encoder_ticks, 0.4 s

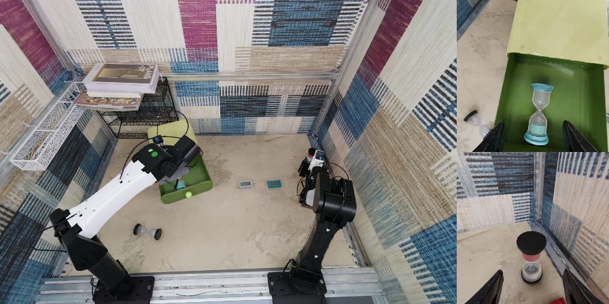R joints -19 116 43 64 2 0, 473 -472 107, 92 -34 -17, -35 -94 0, 66. L joints -43 97 104 -79 -36 -65, 328 134 280, 57 25 -78, 45 -89 4, 60. Camera -109 -60 904, 63 -2 -78, -3 -100 0
1833,3367,2533,2782,2066,2054,66,1556,3152,3234,1149,1635,1308,60

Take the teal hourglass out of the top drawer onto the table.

1833,3337,2517,2765,2060,2051,66,1600,3223,3306,1109,1765,1401,60
